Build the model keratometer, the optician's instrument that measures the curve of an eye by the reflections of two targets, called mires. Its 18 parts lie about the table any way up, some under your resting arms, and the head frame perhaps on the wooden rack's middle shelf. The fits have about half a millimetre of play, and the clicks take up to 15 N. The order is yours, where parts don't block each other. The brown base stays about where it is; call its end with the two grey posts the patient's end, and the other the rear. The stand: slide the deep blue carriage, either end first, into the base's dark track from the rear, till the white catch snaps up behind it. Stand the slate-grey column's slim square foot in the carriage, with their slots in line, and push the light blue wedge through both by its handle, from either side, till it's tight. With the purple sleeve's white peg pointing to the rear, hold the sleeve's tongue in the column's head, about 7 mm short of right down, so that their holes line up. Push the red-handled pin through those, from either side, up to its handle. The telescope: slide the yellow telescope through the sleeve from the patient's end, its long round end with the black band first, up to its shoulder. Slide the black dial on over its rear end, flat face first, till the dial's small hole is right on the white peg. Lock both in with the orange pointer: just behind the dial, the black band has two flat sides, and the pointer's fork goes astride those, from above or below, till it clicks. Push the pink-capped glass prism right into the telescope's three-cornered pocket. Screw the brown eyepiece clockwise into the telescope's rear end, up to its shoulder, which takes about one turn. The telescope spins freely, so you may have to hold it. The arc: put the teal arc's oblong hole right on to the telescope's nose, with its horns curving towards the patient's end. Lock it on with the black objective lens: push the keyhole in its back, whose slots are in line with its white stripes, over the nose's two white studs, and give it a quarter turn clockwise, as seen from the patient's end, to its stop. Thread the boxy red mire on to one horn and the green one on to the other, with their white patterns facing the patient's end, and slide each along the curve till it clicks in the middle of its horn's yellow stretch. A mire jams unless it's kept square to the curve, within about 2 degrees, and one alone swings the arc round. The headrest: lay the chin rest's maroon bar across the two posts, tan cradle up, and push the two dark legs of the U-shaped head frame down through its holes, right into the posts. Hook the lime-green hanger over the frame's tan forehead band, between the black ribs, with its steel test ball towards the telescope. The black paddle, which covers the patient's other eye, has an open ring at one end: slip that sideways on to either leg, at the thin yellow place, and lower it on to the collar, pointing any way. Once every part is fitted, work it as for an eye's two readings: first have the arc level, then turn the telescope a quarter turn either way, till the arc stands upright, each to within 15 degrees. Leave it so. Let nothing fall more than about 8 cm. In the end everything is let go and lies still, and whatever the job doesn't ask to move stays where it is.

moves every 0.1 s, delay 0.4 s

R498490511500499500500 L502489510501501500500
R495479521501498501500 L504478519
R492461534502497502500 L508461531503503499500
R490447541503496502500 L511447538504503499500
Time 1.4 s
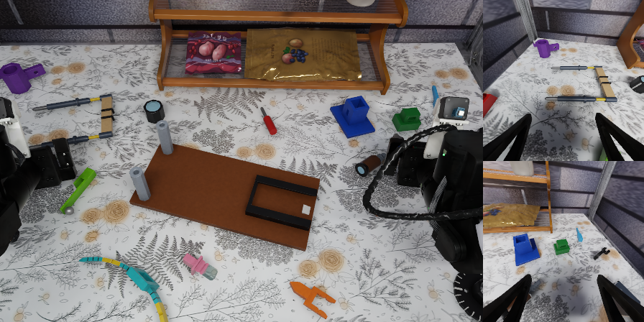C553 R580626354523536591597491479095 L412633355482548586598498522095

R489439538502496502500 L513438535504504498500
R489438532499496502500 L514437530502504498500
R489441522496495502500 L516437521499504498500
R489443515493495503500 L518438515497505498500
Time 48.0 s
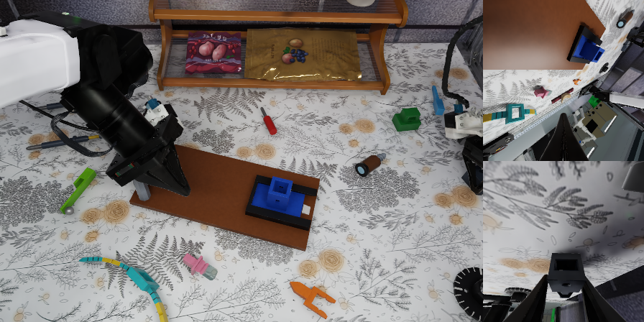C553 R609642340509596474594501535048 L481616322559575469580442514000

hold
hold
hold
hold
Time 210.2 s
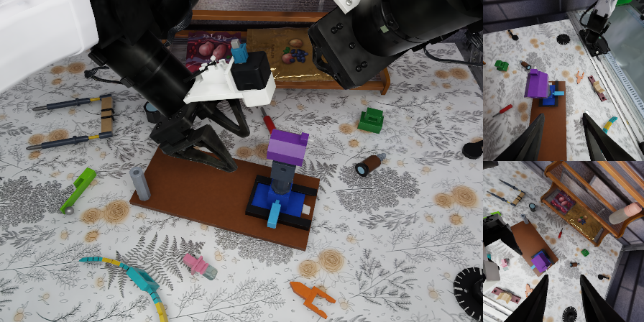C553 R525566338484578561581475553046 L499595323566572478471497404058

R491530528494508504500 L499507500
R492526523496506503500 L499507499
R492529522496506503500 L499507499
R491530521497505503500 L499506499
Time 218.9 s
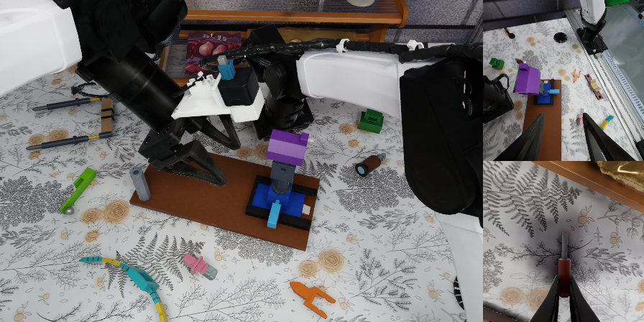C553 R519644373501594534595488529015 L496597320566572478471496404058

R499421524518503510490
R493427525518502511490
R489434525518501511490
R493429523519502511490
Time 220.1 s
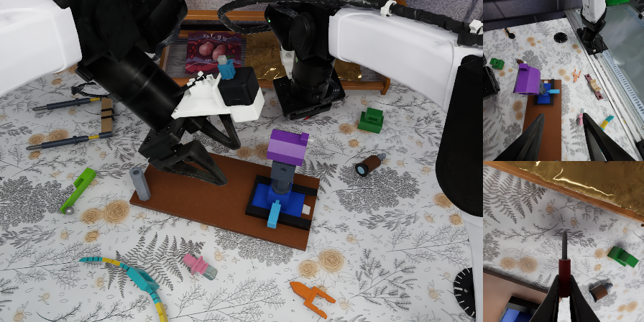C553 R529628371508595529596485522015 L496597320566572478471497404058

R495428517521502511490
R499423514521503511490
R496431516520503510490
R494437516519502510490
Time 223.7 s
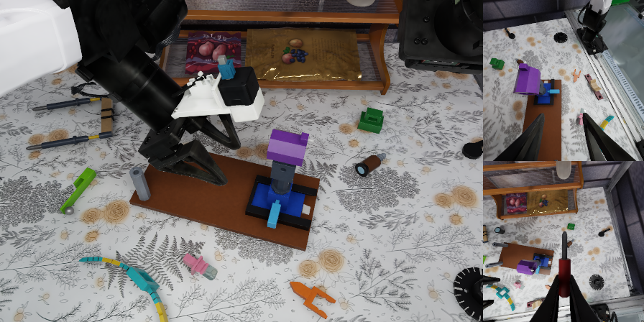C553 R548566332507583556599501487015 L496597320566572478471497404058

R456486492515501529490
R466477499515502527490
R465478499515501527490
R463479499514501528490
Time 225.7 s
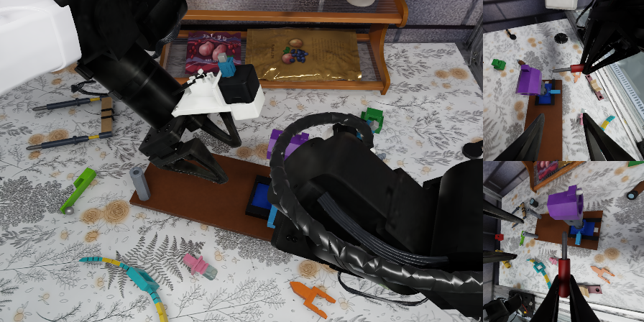C553 R514601305471577556590542489015 L497596320566572478471497404058

R473482509509507545490 L517510528496500500500
R476472517510508545490 L520521513495500501500
R478463521512508543490 L519527500495500501500
R478454523512506540490 L517525494495500501500
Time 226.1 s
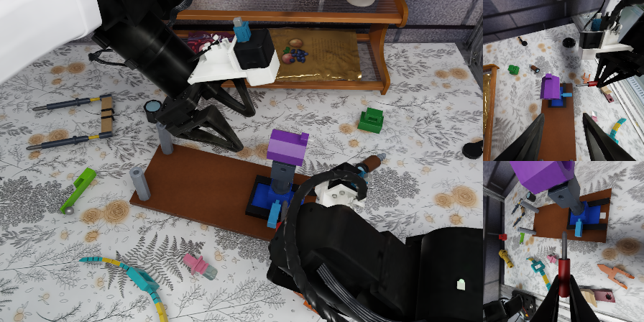C553 R512616300462573557583554485015 L502591331568571482472503404058

R477447524512503535490 L513520495496500501500
R477445523511501530490 L507512499
R477445521510499527490 L502510501
R478450516510496523490 L501511500497500501500
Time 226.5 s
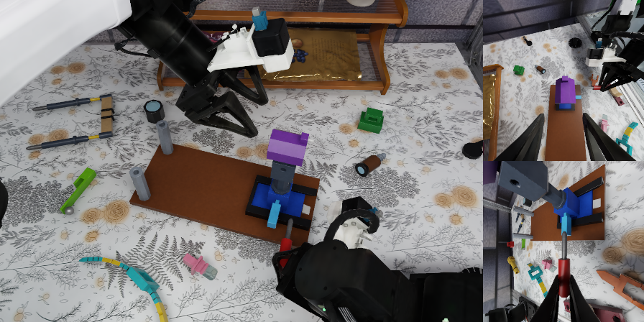C553 R514627302456565562571567479015 L507595336568571481472501404058

R479454514510495520490 L500511499497500502500
R480456512510494519490 L500511499497500502500
R480457512510494518490 L500511499497500502500
R481458512510494517490 L500511499497500502500
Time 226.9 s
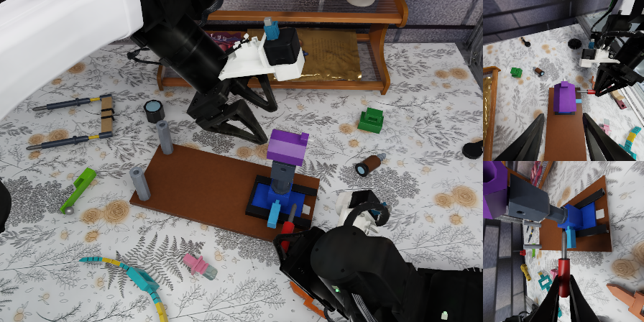C553 R514625307454559566562575477015 L509596335569570481472502404058

R480457510510494517490 L500509499
R480457507510495517490 L500504499
R479456505510495517490
R479456505511495516490
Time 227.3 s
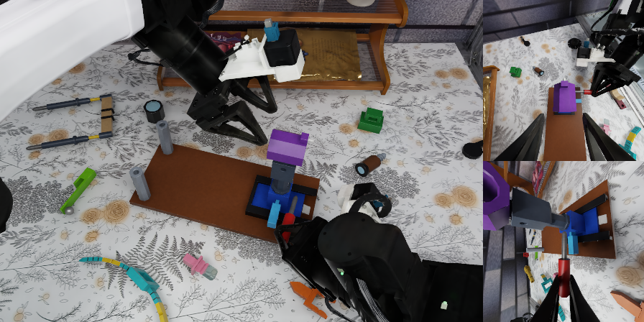C553 R515624311452557567559577476015 L509597335568570480472500404058

R479456505511495516490
R479456505511495516490
R481458506510496516490
R484462506509497514490
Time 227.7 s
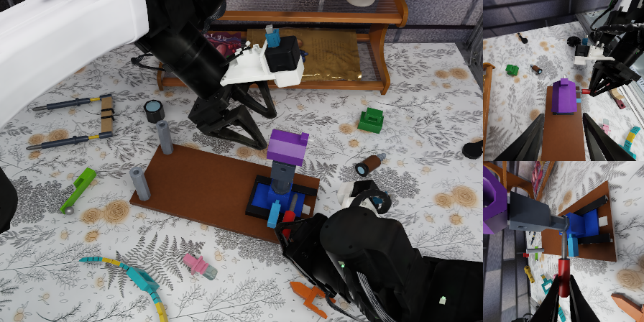C553 R515625312452557566559577476015 L509599335567571479472498404058

R487471505507498511490
R490479504505499508490
R493484504503500506490
R496489504502500504490
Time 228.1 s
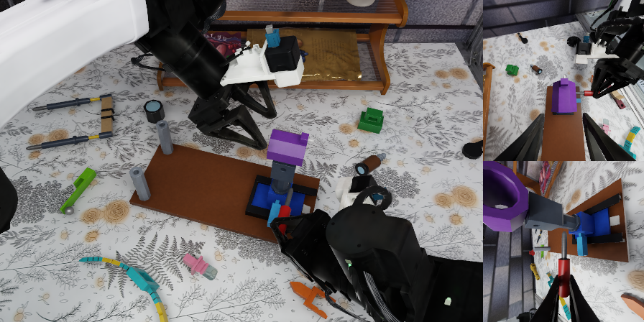C553 R513620312447552567554582480015 L509599335567571479472498404058

R498494502
hold
hold
R501502500
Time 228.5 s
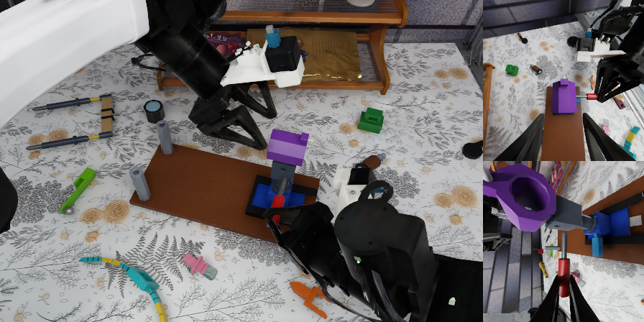C553 R510615313442545568549586485015 L509599335567571479472498404058

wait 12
L508505501502499499500
L515510500503498499500
L515512500503498499500
L513513499
L509509501503498500500
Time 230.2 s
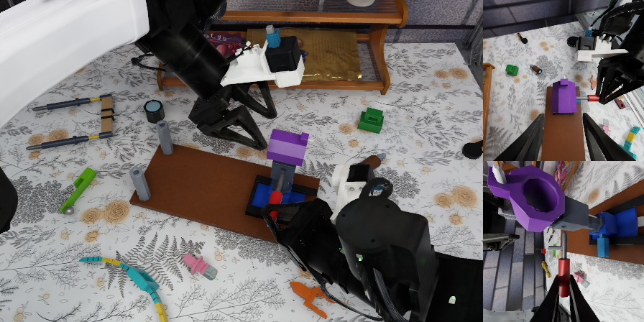C553 R509614313441543568547587486015 L509599335567571479472498404058

L507508501
L506507499
L503505500
L501506499501499501500
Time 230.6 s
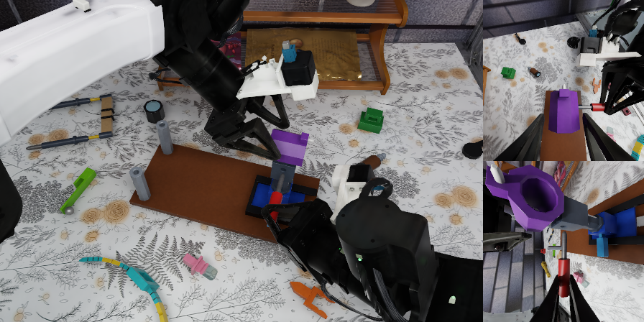C553 R509614313441543568547587486015 L514603334568570479472499404058

L501506499
L501508498
L502509496500500502500
L501507498
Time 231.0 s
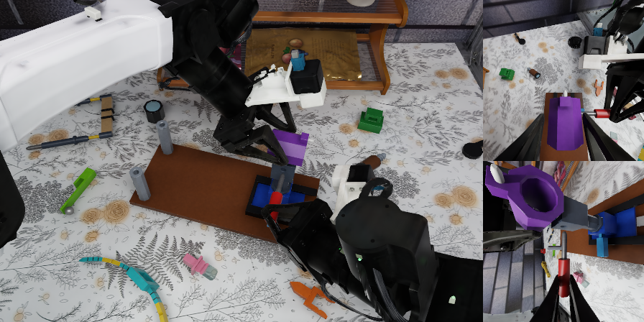C553 R509614313441543568548587486015 L517605333568570480472499404058

L500505500
L499505501
L498505502
L498505501
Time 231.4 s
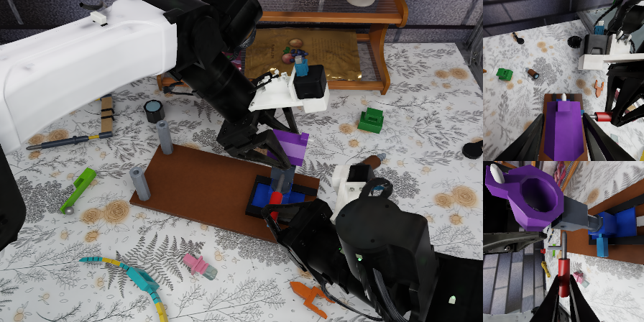C553 R509614313441543568548587486015 L518606332568571479472499404058

L498505501
L498505501
L498503500
hold
L499500500500500500460
L500499500500500500460
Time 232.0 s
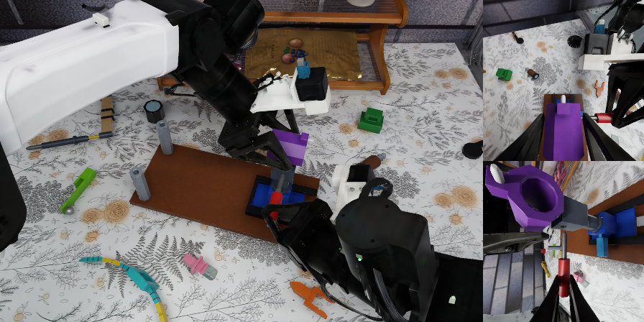C553 R509614313441543568548587486014 L518607332567571480472499404058

L500498500500500500460
L500498500500500500460
L500498500500500500460
hold
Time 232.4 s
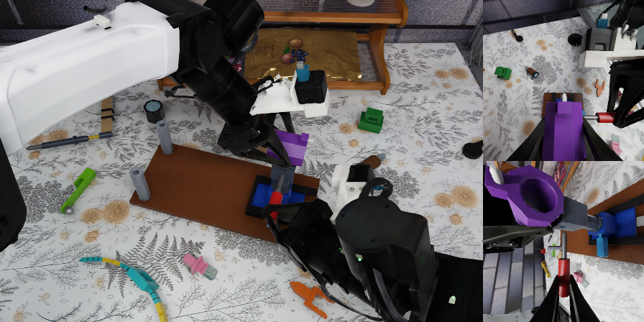C553 R509614313441543568548587486014 L518608332567572480472499404042

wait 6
L500498501
L500498501
hold
L500498500
L500497499500501498490
L500495499
L500493499
L501493499
L501494499
L501497498
L501499498
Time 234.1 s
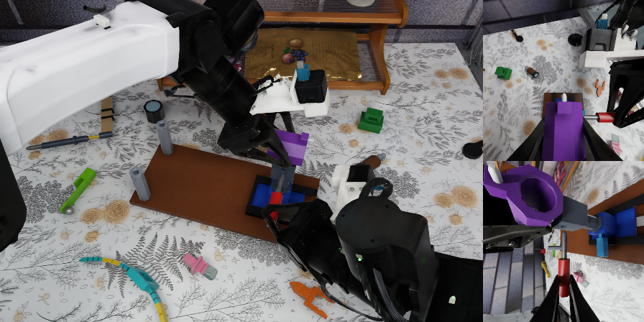C553 R509614313441543568548587486014 L518608332567572480472499404042

L501499498
L501499498
L501499498
L501499498
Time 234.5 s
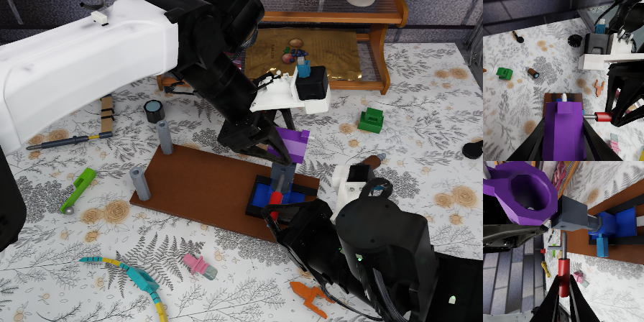C553 R509614313441543568548587486014 L518606332567572480472499404042

L501499498
L501499498
L501499498
L501499498
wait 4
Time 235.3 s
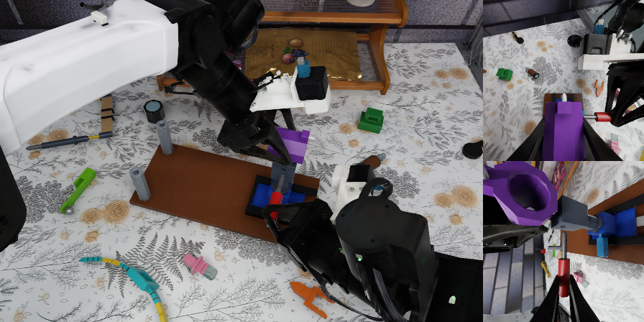C553 R509614313441544568548587486014 L518606332567571480472499404042

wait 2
R501500500501500498490
R501501501501500497490
R501501501501500497490
R500500501
R500499503
R500498504
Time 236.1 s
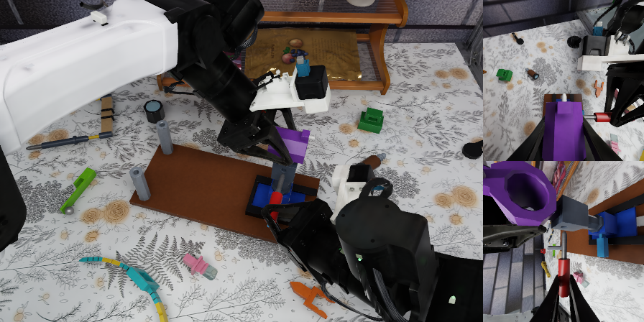C553 R509614313441544568548587486014 L518606332567571479471499404042

R500497505
R500496506
R499496506
R498495505
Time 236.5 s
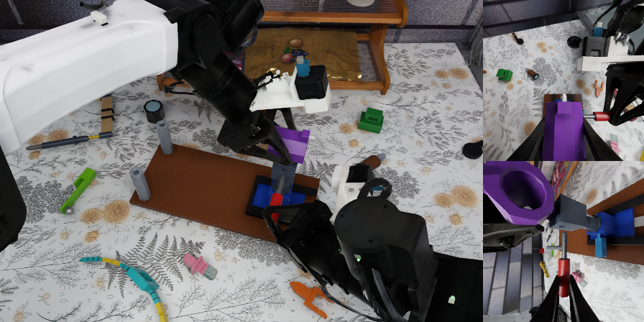C553 R510615313442545568549586486014 L518606332567571479471499404042

R498494505
R499493507
R498493506
R498492506
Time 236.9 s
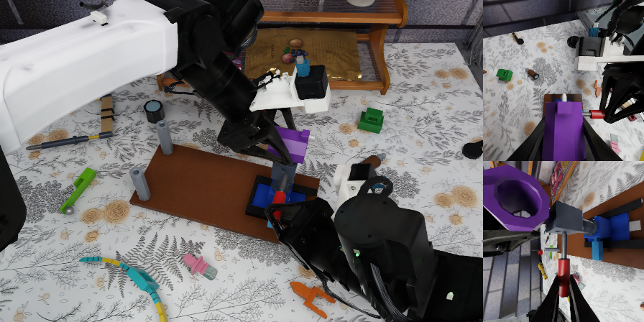C553 R511616314443546568551585485014 L518606332568571479472499404042

R498492506
R499491506
R499491506
R499491506
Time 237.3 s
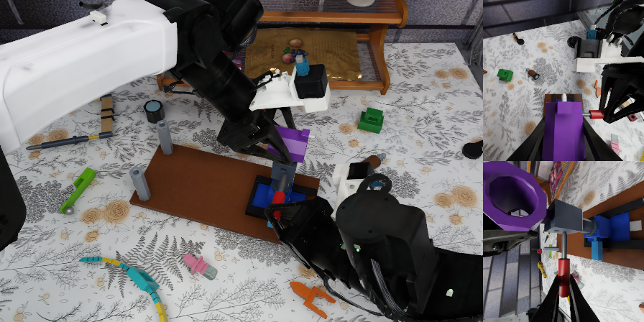C553 R511616314442546567551585485014 L518606332568571479472499404042

R499491505
R499492505
R499492505
R499493504
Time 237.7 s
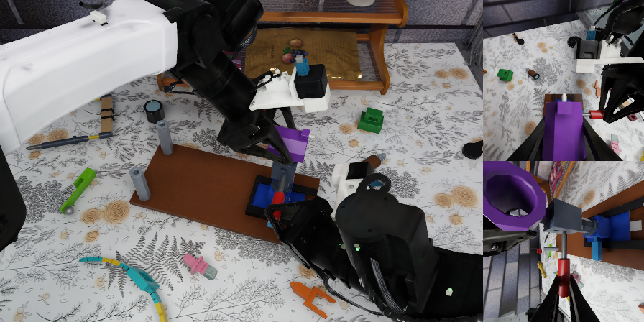C553 R511616314442547567551585485014 L518606332568571479472499404042

R500493504
R500493504
R500493504
R500494504
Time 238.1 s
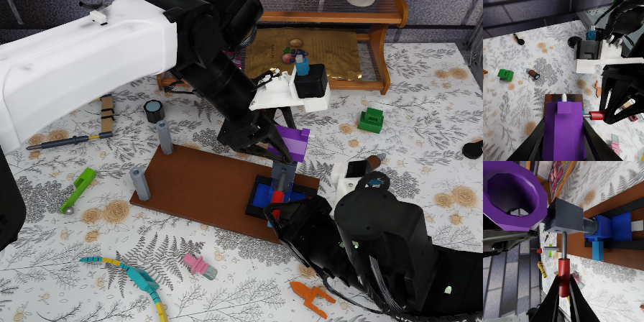C553 R510616315442547567551585485014 L518606333568571480472500404042

R500494504
R500495503
R501495503
R501495503
R500495503
R500495503
R500495503
R501495503
R501495503
R501496503
R500496503
R500496503
R501496503
R501496503
R500496503
R501496503
R501496503
R501496503
R501496503
R501496503
R501496503
R500498499
R499499496500501500490
R499500494
R499503492
R498504489497499500490
R497499490497499501490
R497500490497498501490
R498500491497498500490
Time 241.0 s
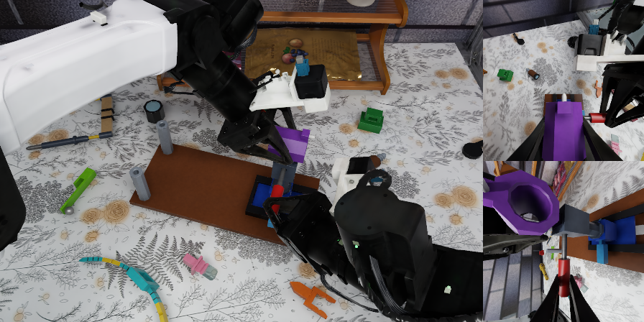C553 R510614316443544569550585487014 L518606332568571480472500404042

R498500491497497500490
R498500491497497501490
R497500491498497501490
R497500491498497501490
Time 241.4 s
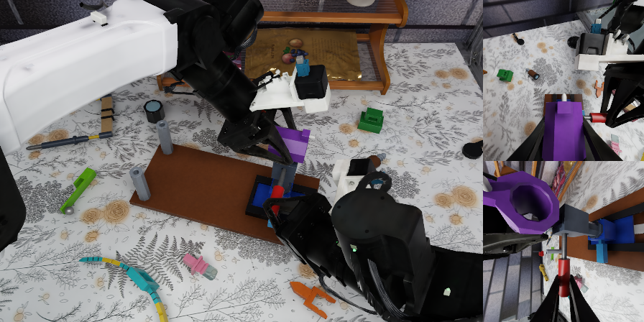C553 R510614315444544570550585486014 L518606332568571480472500404042

R497501491498498501490
R498502493
R498507494497498499490
R500520492494497496490
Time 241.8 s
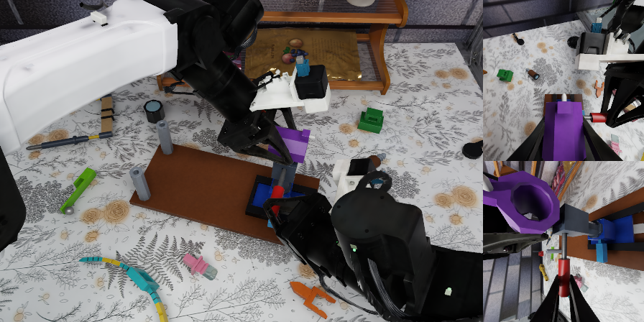C553 R510613315444545570550585485014 L518606332568571480472500404042

R500520493495496495490
R500519493495497495490
R500519493495497495490
R500516493495497496490
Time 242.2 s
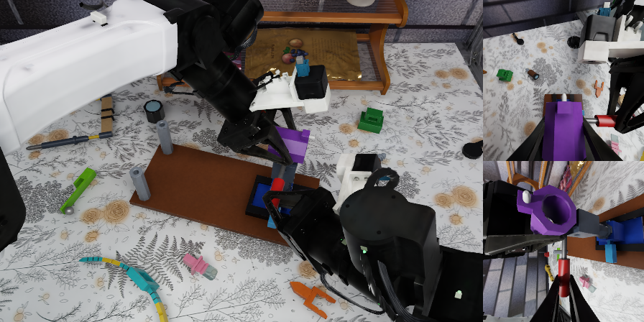C553 R510609315443540572546588488014 L518606332568571479471499404042

R501513495496498497490
R502511496497498497490
R502508497
R502504498
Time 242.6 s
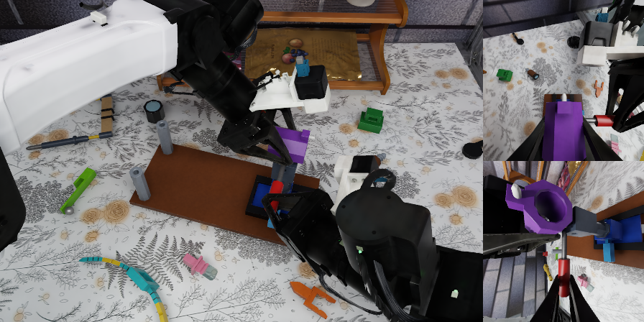C553 R509610315443542571547587487014 L518606332568571479471499404042

R501501500
hold
hold
R500498501
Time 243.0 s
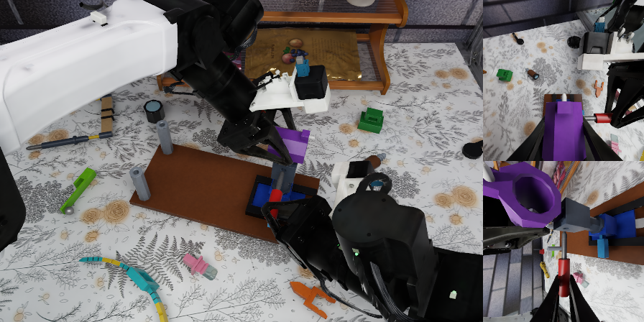C553 R509613313443545568549586485014 L518606332568571479471499404042

R500498501
R500498501
R500498501
R500498501
hold
R500498501
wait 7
R500500500
R500502500501500499490
R501502501
R501502501
R501501502
R501501503
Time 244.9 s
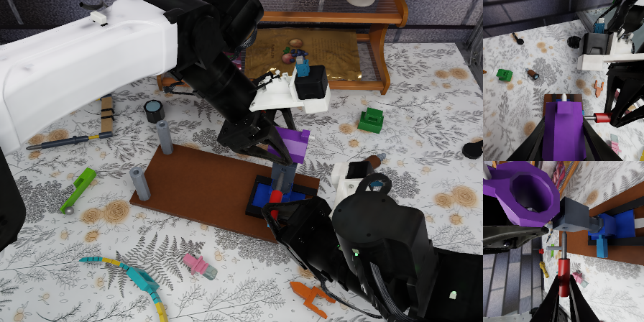C553 R509613313443546568550585485014 L518606332568571479471499404042

R501502504500499499490
R500502503
R501502503
R503501504500500500490
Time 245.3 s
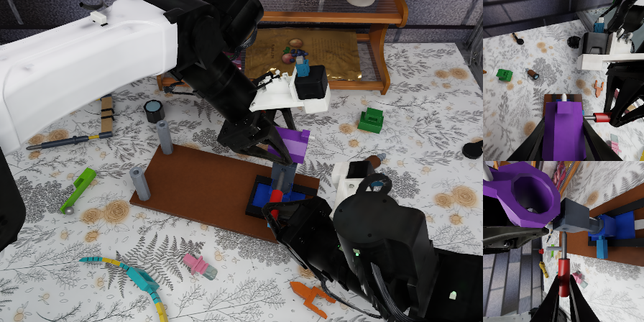C553 R510613314443545568550585486014 L518606332568571479471499404042

R502502504
R501503503
R500502502
R499502502500501499490
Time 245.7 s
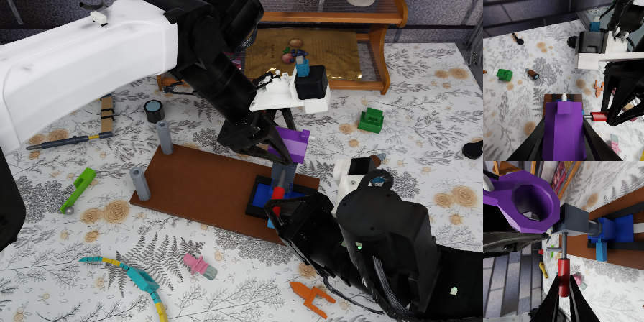C553 R510614315442545568551585486014 L518606332568571479471499404042

R499500502
R499499502
R500497502
R502496502
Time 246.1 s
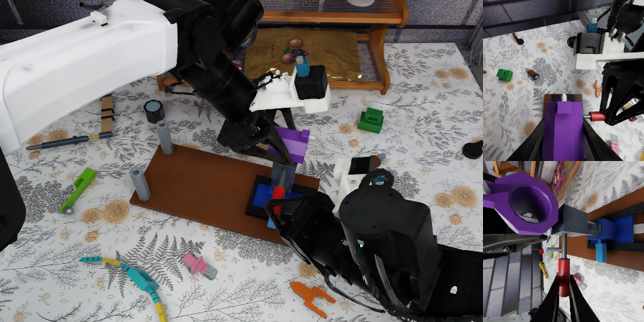C553 R511614315442545568550585487014 L518606332568571479471499404042

R502496502
R503496502500501500490
R503498502
R503500503
R501501503
R500502503
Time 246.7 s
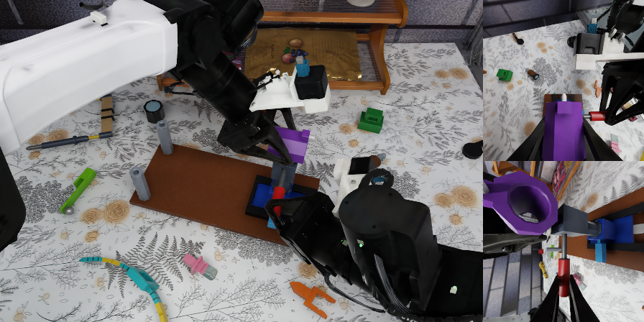C553 R511614315442545568551585487014 L518606332568571479471499404042

R499501503
R498500503
R499500503
R500501503
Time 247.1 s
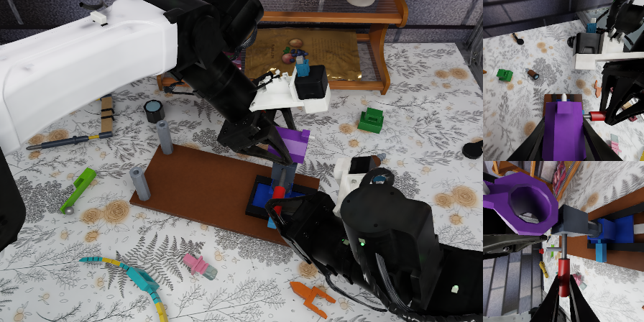C553 R511614315441545567550585487014 L518606332568571479471499404042

R500500503
R500500503
R500501503
R500501502
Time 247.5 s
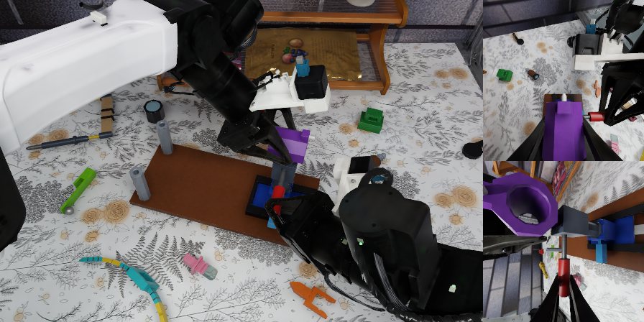C553 R511614315442545568550585487014 L518606332568571479472499404042

R500501502
hold
hold
hold
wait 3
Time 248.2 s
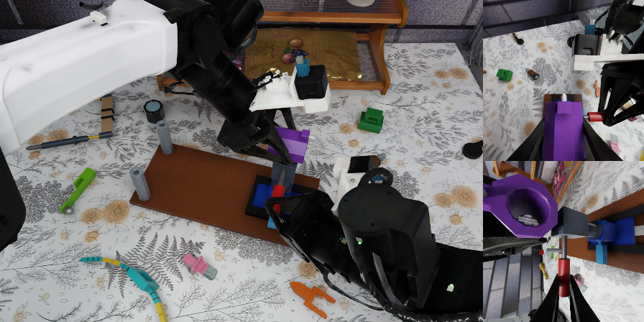C553 R511614316442545568550586487015 L518606332568571479472499404042

R501499504500501499490
R501498509501502499490
R502498511
R503498511
R503499510
R504498511
R505499513
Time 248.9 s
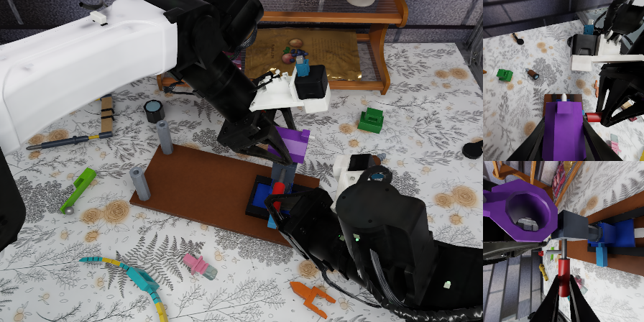C553 R511614317443545569550585486015 L518606332568571479472499404042

R505499514
R504499510
R505498510501502500490
R506498511501503499490
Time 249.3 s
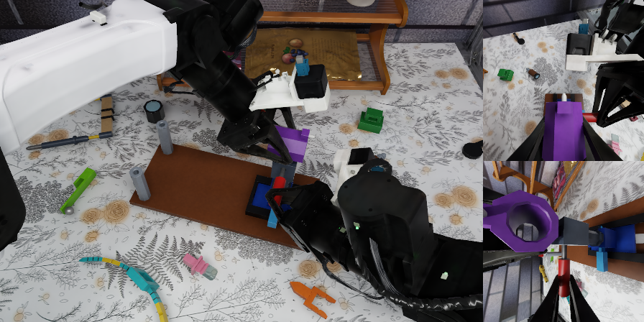C553 R511614319443545569550585486015 L518606333568571480472500404042

R507498510502504499490
R508497511502505499490
R509496511503505499490
R508496510503505499490
